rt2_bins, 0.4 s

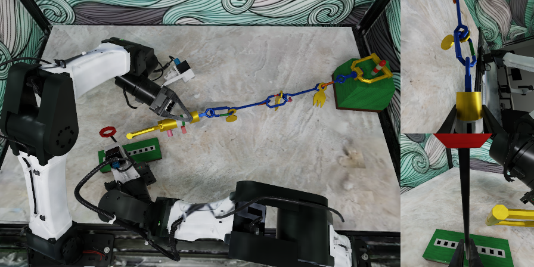R 212 183 108, 87 43 -24, 44 -90 0, 5. L 312 32 123, -41 -84 -35, -49 -12 86, 28. Camera -2 -18 698, 42 3 -91, 2 -100 -2

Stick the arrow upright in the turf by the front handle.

0 130 127 127 128 128 126 255 129 128 128 129 129 128 255
